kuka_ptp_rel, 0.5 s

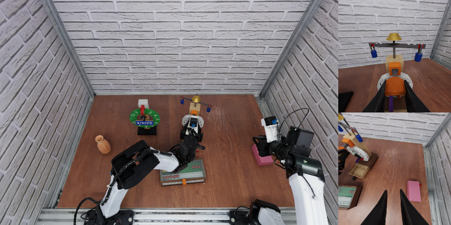R joints -17 49 50 -44 -22 -19, 270 -322 240, 76 16 -63, 20 -98 0, 26. L joints -56 120 62 58 -45 0, 395 -64 183, 98 -18 -2, -18 -98 1, 33. Camera -108 50 896, 62 0 -79, 0 -100 0

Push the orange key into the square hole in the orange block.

R: GRIP(25.6)
L: PTP_REL {A1 0.97, A2 1.30, A3 2.30, A4 -1.02, A5 0.97, A6 -0.02}
L: GRIP(22.0)
